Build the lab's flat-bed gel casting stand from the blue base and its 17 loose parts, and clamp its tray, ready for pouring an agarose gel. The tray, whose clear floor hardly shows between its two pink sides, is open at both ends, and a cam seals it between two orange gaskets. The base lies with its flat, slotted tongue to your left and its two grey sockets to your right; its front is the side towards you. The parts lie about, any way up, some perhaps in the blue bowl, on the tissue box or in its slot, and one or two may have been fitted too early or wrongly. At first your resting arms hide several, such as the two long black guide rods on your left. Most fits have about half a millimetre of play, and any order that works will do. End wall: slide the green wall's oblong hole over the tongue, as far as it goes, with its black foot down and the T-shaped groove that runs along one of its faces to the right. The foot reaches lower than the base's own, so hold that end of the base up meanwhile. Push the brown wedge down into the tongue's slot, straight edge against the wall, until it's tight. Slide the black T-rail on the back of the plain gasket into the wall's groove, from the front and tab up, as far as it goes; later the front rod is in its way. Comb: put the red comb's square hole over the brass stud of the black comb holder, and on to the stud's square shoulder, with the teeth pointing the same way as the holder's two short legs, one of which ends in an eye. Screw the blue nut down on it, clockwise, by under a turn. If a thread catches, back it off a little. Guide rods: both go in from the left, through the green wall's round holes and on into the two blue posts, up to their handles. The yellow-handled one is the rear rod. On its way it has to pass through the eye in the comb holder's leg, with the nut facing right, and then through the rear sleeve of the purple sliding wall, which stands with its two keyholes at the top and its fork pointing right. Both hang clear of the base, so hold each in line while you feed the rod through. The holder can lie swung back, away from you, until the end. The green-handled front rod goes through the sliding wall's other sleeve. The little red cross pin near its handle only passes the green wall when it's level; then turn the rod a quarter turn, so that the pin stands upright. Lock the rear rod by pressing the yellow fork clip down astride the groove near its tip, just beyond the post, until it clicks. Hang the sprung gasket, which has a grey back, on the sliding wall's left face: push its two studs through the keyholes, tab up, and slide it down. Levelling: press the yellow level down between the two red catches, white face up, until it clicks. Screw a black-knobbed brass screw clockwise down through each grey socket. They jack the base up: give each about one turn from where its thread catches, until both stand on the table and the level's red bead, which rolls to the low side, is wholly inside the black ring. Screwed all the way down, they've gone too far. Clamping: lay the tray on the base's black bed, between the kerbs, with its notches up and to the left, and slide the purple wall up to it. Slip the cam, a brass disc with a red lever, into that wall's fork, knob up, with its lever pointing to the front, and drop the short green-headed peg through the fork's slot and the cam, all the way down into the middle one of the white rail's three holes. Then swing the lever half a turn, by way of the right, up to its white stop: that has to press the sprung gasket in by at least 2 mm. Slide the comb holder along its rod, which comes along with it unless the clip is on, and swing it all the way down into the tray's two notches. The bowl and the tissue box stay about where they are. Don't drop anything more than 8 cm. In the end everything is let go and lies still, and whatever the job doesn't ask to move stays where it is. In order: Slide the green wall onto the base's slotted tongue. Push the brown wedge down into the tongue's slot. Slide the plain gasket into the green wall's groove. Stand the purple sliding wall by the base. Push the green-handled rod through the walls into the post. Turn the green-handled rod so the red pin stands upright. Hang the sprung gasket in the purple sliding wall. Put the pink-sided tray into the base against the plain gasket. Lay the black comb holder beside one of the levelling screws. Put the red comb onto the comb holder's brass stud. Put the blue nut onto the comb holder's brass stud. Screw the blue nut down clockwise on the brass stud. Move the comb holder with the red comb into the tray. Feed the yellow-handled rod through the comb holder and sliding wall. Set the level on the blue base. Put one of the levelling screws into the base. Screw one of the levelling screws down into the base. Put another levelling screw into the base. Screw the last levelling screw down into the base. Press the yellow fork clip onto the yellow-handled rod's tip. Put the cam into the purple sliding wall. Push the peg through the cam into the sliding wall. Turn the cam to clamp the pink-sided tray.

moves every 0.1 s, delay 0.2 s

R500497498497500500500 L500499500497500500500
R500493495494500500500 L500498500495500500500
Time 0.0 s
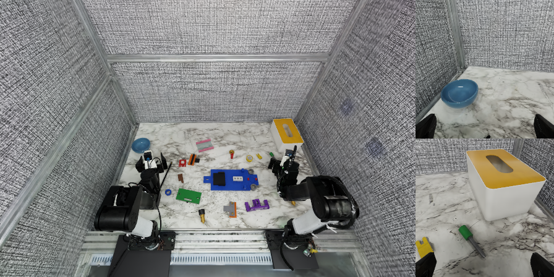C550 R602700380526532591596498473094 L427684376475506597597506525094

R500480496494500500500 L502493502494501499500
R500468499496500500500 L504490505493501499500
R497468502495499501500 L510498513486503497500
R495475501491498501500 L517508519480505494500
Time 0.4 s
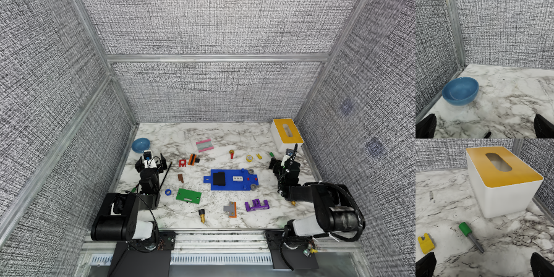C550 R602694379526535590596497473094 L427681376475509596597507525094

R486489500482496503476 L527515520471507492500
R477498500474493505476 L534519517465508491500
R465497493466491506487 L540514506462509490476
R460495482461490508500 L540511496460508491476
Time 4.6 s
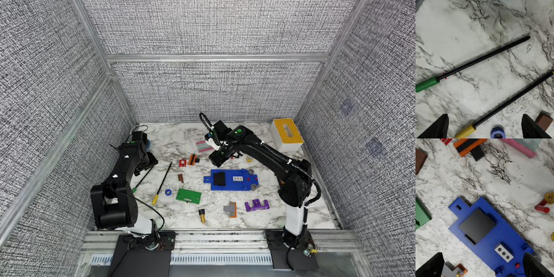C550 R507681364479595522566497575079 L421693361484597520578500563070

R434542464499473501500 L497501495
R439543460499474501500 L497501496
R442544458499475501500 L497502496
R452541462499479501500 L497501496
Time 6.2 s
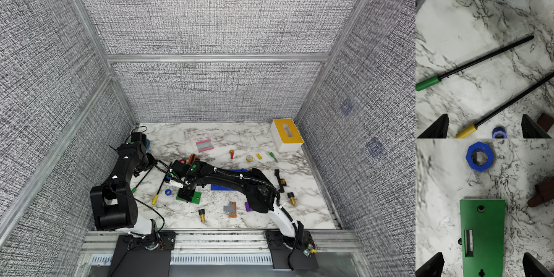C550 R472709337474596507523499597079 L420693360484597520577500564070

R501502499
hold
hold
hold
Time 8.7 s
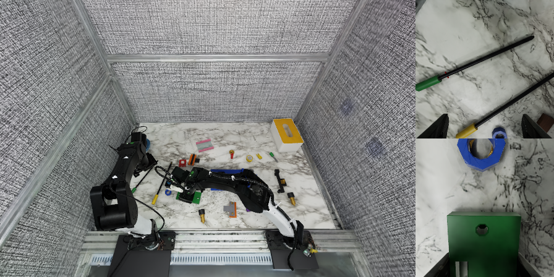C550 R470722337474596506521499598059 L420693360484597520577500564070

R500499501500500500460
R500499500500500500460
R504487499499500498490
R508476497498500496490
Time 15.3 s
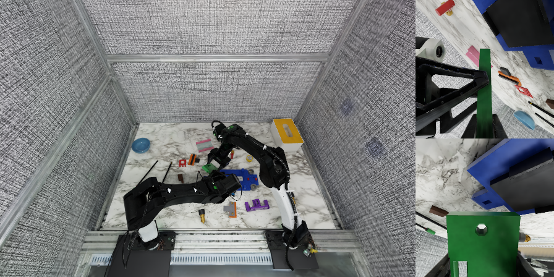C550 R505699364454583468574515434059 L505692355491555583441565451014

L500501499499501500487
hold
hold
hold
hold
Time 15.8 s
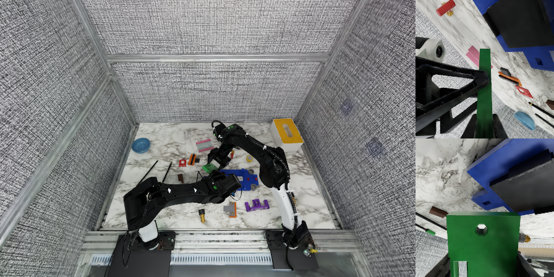C550 R505699364454583468574515434059 L505692355492555583441565451014

R499499499
R499499499
R499499499
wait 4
R499500499500499501514
R499499499500499501514
R499500499500499501513
L501494502502499499490
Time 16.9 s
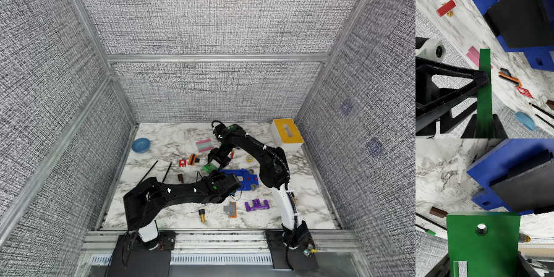C550 R505698364454582467573515434071 L505694354493557582440563450014

R502502501 L502491504504498498490
R502502501 L502491504504498498490
R509492502500500498500 L498499501504498497490
R516481503499499497500 L494507498504497496490
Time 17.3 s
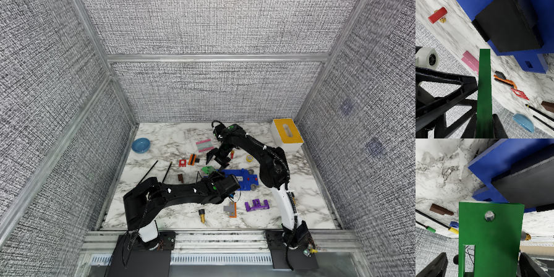C550 R505698363453582467574516434072 L505694354492558581439562450014

R515476511503497500522 L479511500502493495490
R513480517506496502522 L465510504499489496490
R510490527514487509512 L450496511498482492490
R506495535523479515500 L440486515496476489490
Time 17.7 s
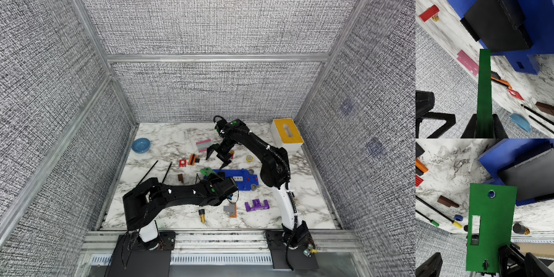C550 R506689367450582471574522437093 L499698353489558580441561447014

R509498540536467522500 L437482512496473486490
R513499542547458528500 L438483506495473485490
R517504535554453529500 L439482500497470481490
R519498529559452530500 L438480497499466477490
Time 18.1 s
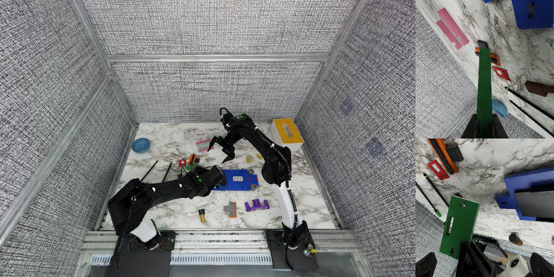C550 R511689377443579478580548465093 L480692360475562575466567434014

R519493520564452529500 L441476494504462470490
R517493514567453529500 L444475493508458466490
R518499504568456526500 L455477493515455460490
R517504498568458524500 L463480494521453456490
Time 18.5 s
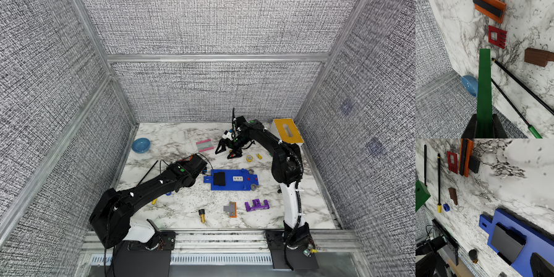C550 R520695381431571486567570527093 L458684359464567565510572432014

R516507491568461521500 L483487501528454450490
R514507487569463520500 L496492507534455445490
R511508480566466517500 L522505515536462444490
R508509476564470516500 L541515521537469443490
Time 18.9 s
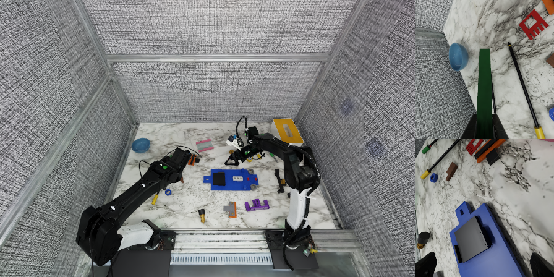C550 R529703374422562494534550580093 L449678359464566565566568468014

R501509475554476514500 L561522520535479447490
R495508475544481512500 L574526517532487451490
R490503484527489508500 L577530507527494458490
R488500490513495505500 L576531499523497463490
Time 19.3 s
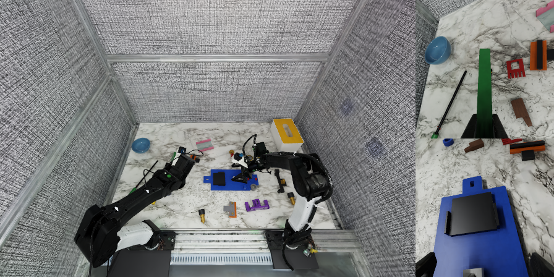C550 R532712361416554500507511599093 L463687361478560577594534500014

R488494497506497504500 L565530491518500473490
R492493499504498504500 L556529487513502481490
R496494499502500503500 L536521491508501490490
R496494499501500503500 L521516494504500496490
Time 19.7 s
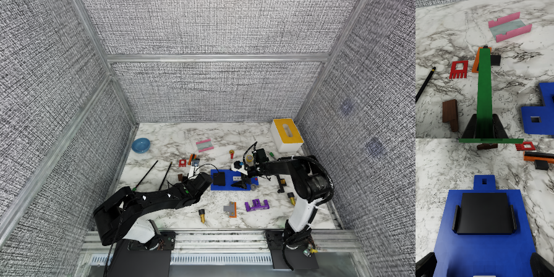C550 R530713359415552501502501600093 L485702356496554584599512498014

R497495498 L508506500504498498490
R497495497 L503501502503498499490
R497495497 L502499502503498499490
R497496497 L502499502503498499490
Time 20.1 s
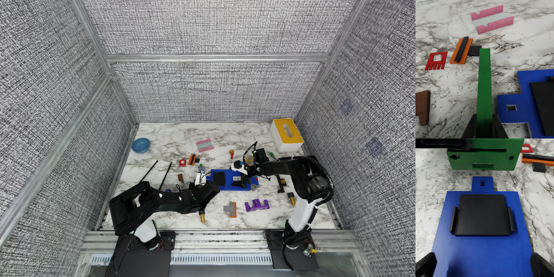C550 R530713359414551502503501600093 L490706354498553585599510496014

R498496499 L502499502503498499490
R499498500 L502499501503499499490
L502499501
hold
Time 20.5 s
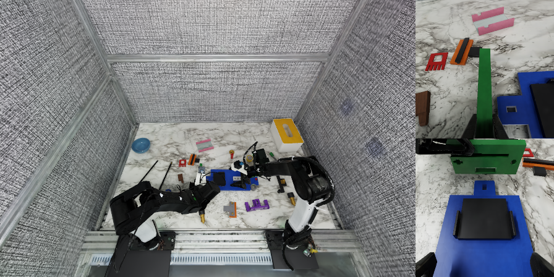C550 R529712359413550502502500600093 L490706354497551586600509497014

hold
hold
hold
L499502499
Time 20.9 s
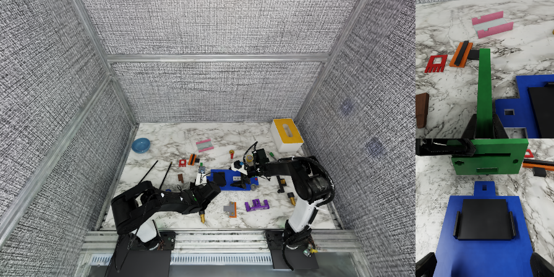C550 R529712359413550502502501600093 L490706355498550587600508498014

L499502499
R489505504501501499500 L499503497498500500490
R477509509502502499500 L498505496496500500490
R472514508 L498504496496500500490
R474520507500503498500 L499503496496500500490
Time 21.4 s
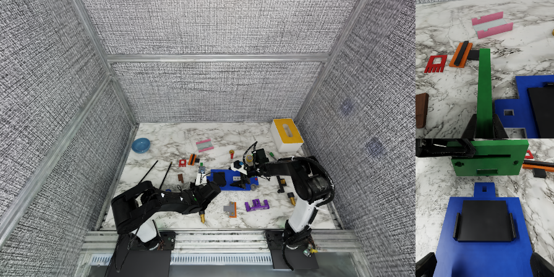C550 R526711358413549501501499600093 L490706354498550587600508498014

R485519507499503497500 L500502497497501499490
R493515505499502497500 L501501498
R499511506500502497500 L502500498
R500510506500502497500 L502500498
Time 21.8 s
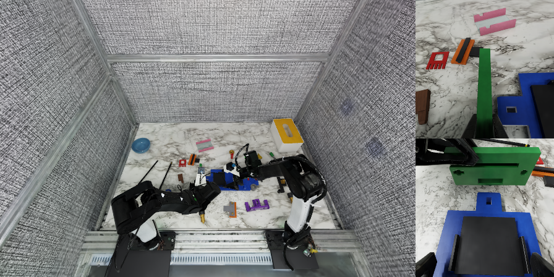C550 R519714357413549500500500600093 L489706354496551586600508499014

R500510507500502497500 L502500498
R500510506500502497500
R500509506500502498500 L501498500
R500509507500502498500 L501498500
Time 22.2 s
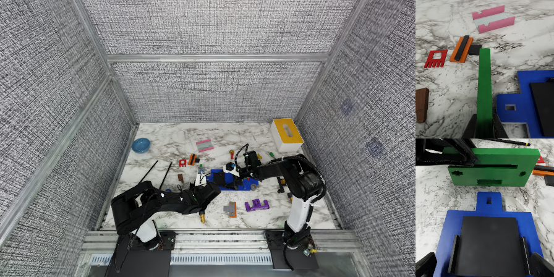C550 R519715357413549500500501600093 L490707353498553585600508498014

R500507506500502498460
R500503505501502499460
R500501500500501499460
R500501500500501500460
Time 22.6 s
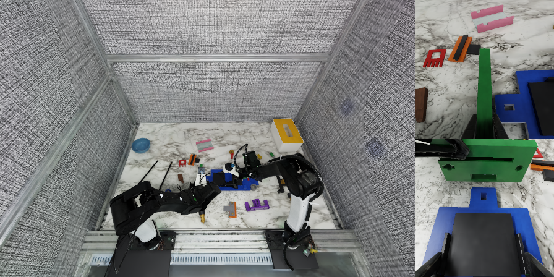C550 R519717359414551501501500600079 L490707353498553585600507498014

R500501500500501500460
hold
hold
R500493502501500504490
R500485503502499509490
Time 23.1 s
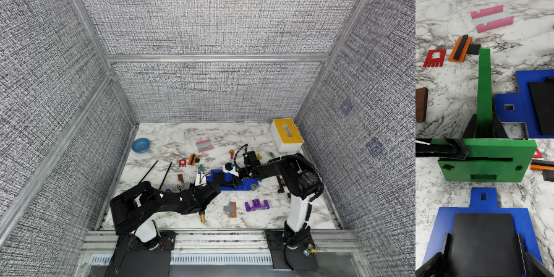C550 R519717359414551501502500600079 L490707353498553585600507498014

R500480503503498511490
R499475502504496514490
R499474501504496514490
R500474500504495514490
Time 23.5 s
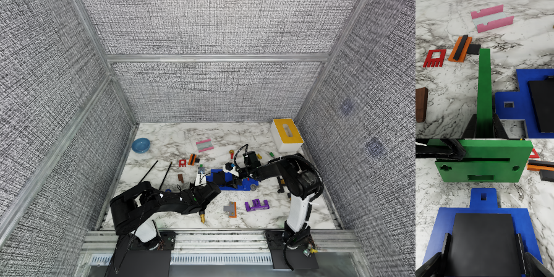C550 R519717360413549503504500600079 L490707353498553585600507498014

R499474499504494513490
R498474499504494512490
R498475498504493512490
R498475499504493512490
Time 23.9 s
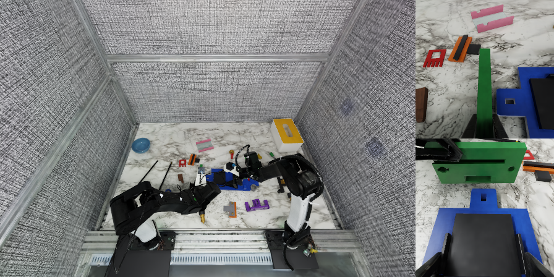C550 R520716360412548505506500600079 L490707353498553585600507498014

R498476498503494511490
R498479498503494510490
R497481498502495508490
R496482497502495508490
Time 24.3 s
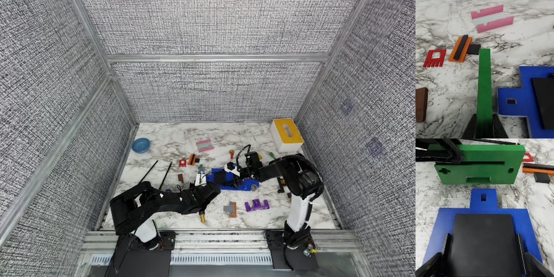C550 R521716360412546505506500600079 L490707353498553585600507498014

R496483496502495508490
R497484496501495507490
R497486496501495507490
R497487496501495506490
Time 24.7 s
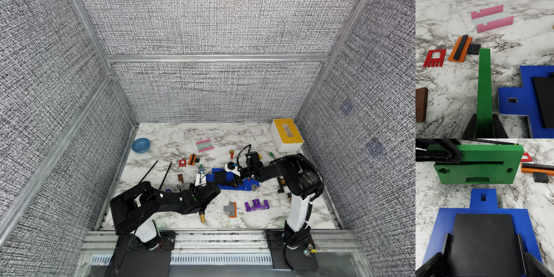C550 R521716360411546505506500600079 L490707353498553585600507498014

R497488495500495506490
R498489495500496506490
R498489495500496505490
R498490495500496505490
R498490495500496505490
R498490495500496505490
R498490495500496505490
R498490495500496505490
R498490495500496505490
R498490495500496505490
R497491496500496504490
R497492497500497503490
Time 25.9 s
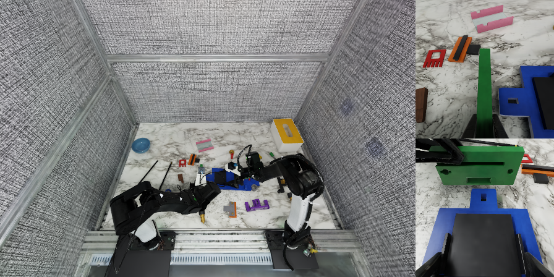C550 R521715360411545504505500600079 L490707353498553585600507498014

R497493497500498503490
R496493498499498502490
R496493498500498502490
R496494498
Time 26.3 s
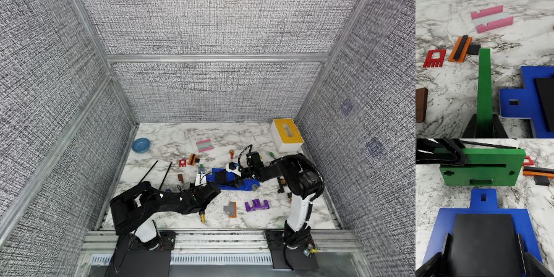C550 R521715360410544503504500600079 L490707353498553585600507498014

R497494499
R497494499
R498494499
R498494500
R498494500
R498495501
R498495502
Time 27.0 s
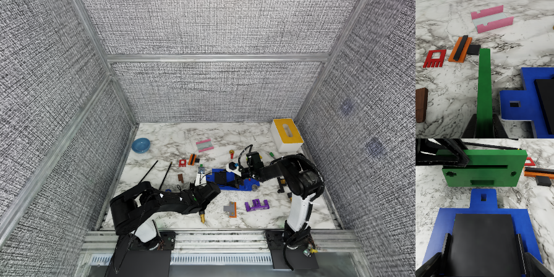C550 R521715359410543502503502600079 L490707353498553585600507498014

R498496503
R498496504
R499496504
R499496504
R499497504
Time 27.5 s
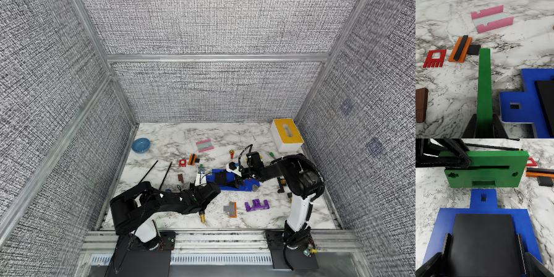C550 R521714359410543501503503600079 L490707353498553585600507498014

R499497503
R499497503
R499497503
R499497503 L505500501499500500490
R499497503 L510500502497501500490
R499497503 L508501501
R499497503 L503507498497501502490
R499497503 L498512495496501504490
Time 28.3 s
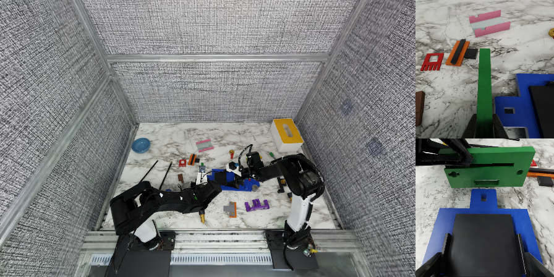C550 R521714359410543501503503600079 L493703355500551586600504498014

R499497503 L497513495496501504490
R499497503 L497513495496501504490
R499497503 L498512495496501503490
R499497503 L498510495496501503490
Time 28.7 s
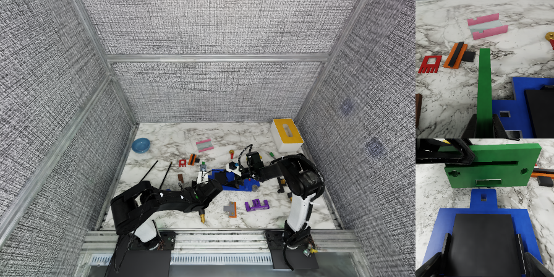C550 R521714359410543501503503600079 L493704355499552586600504498014

R499497503 L499507496497501502490
R499497503 L500505497
R499498503 L501503499
R499499502
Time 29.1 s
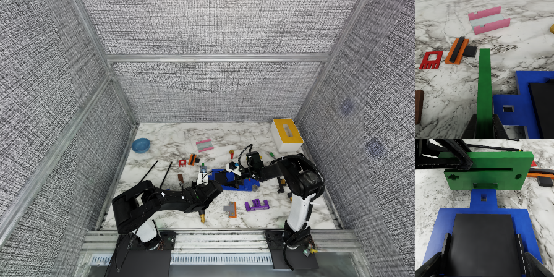C550 R521714359410543501503502600079 L492706354498554584600507498014

hold
hold
hold
hold
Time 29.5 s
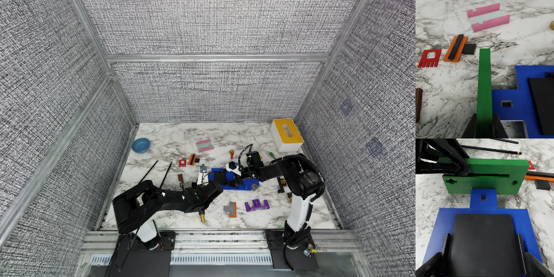C550 R521713359409542502503501600079 L493707354498555584600507497014

L499498501
L499497502
L499497501
L499497501
L499497501
L499497502
L501497501
L503496501
L503497501
L504496501
L504497501
L505498501
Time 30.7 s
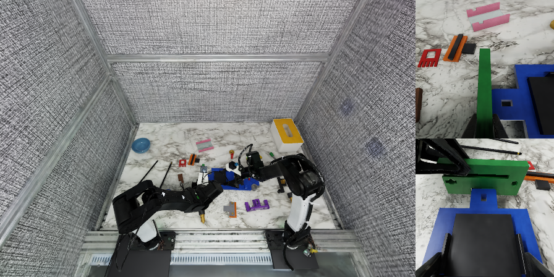C550 R521713359409542502503501600079 L493707354498555583600507497014

L505499501
L505499500
L506500500
L507500500
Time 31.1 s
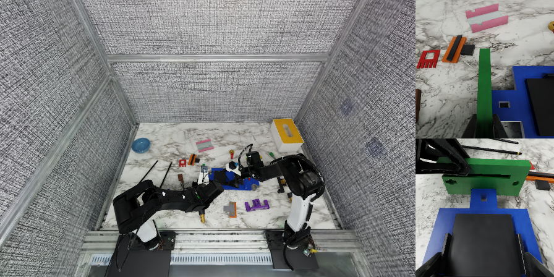C550 R521713359409542502503501600079 L493706354498555584600507497014

L507500500
L508499499
L508499499
L507499499
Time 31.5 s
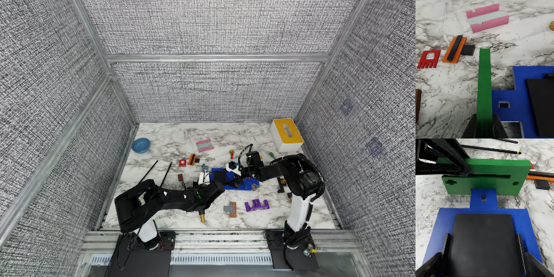C550 R521714359409542502503501600079 L494706354497555584600508498014

L505500499
L504500499
L504500499
L504500499
L503500499
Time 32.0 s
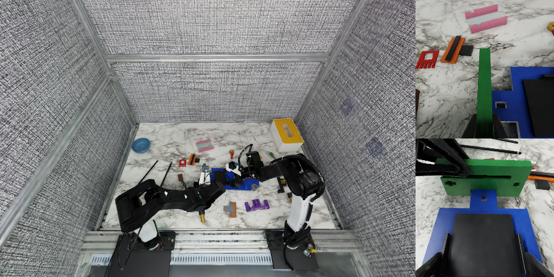C550 R521714359409542502503501600079 L495706354498554584600508498014

L503500499
L503500500
L503500500
L503500500
L503500500
L502500500
L502500500
L502500500
L502500500
L502500500
L503499500500502497490
L504499501500502496490
L510498500501502497490
L515498499500503497490
L517498500501503494490
L517497500501502492490
